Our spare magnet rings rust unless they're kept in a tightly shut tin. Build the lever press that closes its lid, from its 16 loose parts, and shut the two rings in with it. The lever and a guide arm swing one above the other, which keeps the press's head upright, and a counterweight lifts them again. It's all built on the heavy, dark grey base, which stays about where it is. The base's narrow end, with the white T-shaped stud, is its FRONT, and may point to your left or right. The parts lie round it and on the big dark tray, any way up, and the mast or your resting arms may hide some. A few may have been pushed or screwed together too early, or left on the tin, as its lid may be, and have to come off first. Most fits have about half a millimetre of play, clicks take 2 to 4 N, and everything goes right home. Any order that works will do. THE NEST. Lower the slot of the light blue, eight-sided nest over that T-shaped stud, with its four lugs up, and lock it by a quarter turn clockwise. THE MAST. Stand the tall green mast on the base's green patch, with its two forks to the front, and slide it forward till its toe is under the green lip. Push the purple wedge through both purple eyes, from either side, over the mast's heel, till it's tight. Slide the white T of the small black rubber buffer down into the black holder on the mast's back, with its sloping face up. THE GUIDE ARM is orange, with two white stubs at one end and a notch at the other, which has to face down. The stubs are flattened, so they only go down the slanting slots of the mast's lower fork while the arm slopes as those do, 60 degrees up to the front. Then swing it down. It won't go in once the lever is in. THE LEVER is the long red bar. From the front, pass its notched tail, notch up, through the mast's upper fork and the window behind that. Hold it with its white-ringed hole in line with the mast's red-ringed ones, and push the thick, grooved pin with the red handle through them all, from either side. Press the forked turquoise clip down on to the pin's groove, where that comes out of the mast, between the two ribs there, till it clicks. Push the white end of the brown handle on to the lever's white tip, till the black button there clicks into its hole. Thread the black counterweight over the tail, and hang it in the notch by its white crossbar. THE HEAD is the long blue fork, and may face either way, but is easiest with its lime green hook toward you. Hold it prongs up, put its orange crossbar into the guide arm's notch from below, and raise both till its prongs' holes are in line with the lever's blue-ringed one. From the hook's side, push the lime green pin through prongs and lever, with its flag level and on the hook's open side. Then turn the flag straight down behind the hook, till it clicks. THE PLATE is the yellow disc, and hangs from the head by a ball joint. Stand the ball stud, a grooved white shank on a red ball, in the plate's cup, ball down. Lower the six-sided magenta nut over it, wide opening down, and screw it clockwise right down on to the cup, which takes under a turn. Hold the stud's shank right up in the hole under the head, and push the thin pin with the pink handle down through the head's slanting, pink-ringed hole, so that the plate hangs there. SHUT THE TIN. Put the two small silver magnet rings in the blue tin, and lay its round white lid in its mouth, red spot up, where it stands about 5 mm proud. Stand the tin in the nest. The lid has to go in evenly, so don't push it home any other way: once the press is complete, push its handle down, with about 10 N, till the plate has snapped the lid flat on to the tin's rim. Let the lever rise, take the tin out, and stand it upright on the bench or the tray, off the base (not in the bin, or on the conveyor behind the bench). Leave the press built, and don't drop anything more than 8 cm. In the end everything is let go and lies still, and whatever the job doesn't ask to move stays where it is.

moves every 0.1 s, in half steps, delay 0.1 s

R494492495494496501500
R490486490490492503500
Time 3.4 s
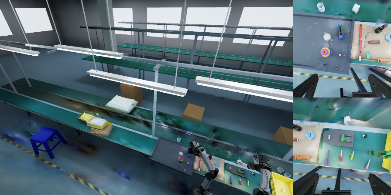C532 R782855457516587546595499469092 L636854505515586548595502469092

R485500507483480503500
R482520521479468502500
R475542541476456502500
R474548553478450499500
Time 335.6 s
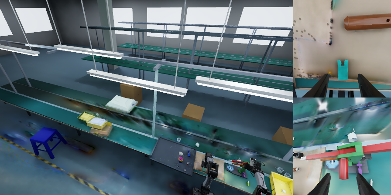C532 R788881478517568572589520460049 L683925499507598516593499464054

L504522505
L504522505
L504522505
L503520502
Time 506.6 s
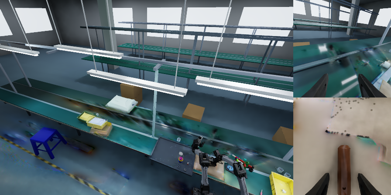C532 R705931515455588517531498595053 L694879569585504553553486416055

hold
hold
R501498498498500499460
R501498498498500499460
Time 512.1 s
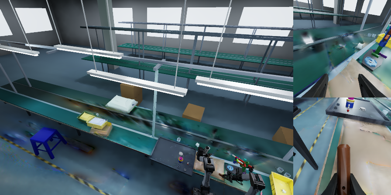C532 R728922470420545539534481592021 L707892529593518531534485407055

R516480495524500498490 L521522414494522505500
R514480498525500496490 L519526407494522505500
R518480499524502495490 L520534388491524506500
R512480497521500495490 L517526410492522504500
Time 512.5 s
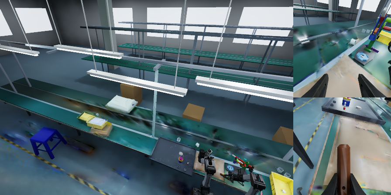C532 R732923471422545544537476590021 L710895519595522524528485405055

R512482494520500497490 L515524412493522502500
R510482493521500495490 L515528406493522502500
R513484492519502494490 L516534387490526503500
R506484492518500496490 L514524411492522501500
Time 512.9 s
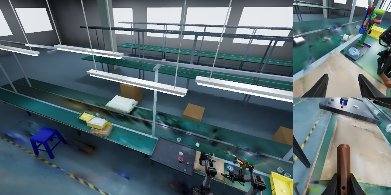C532 R735923471424544547538472588021 L712899508595524518522485404055

R503482492515498496490 L510522413493522500500
R500482493514498498490 L510528406492522501500
R499482492513498500490 L512536390489524502500
R498482493513498500490 L517536386489524502500
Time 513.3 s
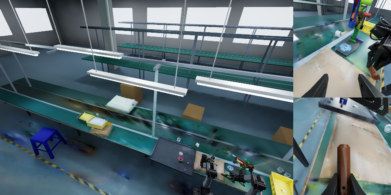C532 R736923471424544548538470587021 L714902497596526510515484402055

R498482493513498500490 L516536395487522500500
R498484493510498500490 L515532409487518500500
R498490496507498500490 L513524428490514500500
R495494496 L513516442491512498500
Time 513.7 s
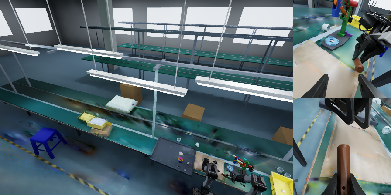C532 R736922471425544550537466586021 L717909483596529500507479403055

R495496496 L510512453491508498500
R496494499 L509510462490506500500
R497494500 L508512466489504502500
R497496500 L507512470489504502500
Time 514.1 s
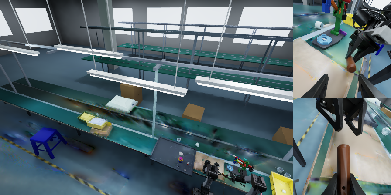C532 R735921470425543550537465586021 L719910477596528496503476403055

L506514472489502502500
L506514472489502502500
L506518472486502502500
L505518474488502503500
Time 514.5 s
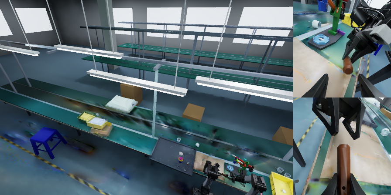C532 R735921470424542550537465586021 L720911475596528494501475403055

L501518478488500503500
L499518482488500503500
L496518485489500504500
L496518485489502504500
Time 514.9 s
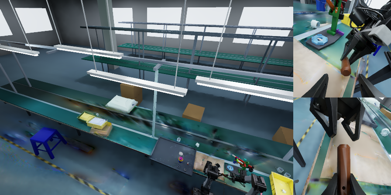C532 R735921470424542550537465586021 L721911474596528494501474403055

L496518482489502504500
L496518482489502504500
L496518485489502504500
L497516488490500503500
L497512490492500504500
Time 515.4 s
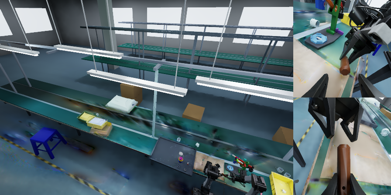C532 R735921470424542550537465586021 L721912473596529493501472404055

L498506493493500502500
hold
hold
hold
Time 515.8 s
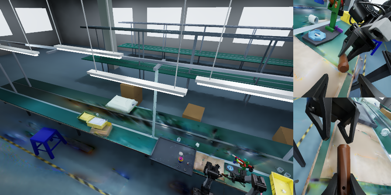C532 R735921470424542550537465586021 L721913472595530492502469405055

hold
L502496501
L500496503
L500496503
L502496501
L502496501
L502496501
L505498504
L509498504
L513500502506500499500
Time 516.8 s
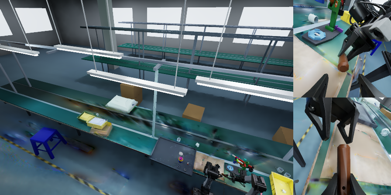C532 R735921470424542550537465586021 L721913472595530492502468405055

L516500505
L517502507506498499500
L516504509
L516504509
